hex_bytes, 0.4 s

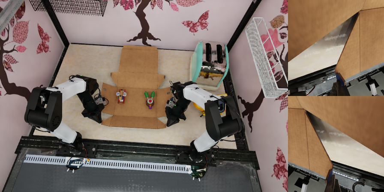R 143 851 316, -38 83 -41, 92 40 -6, 0. L -219 849 331, 33 82 -47, 92 -39 -4, 0. Camera 915, 2 87 50, 100 -2 0

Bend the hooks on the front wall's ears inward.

7FE8057FA800800800FFF801802801805814802FFF
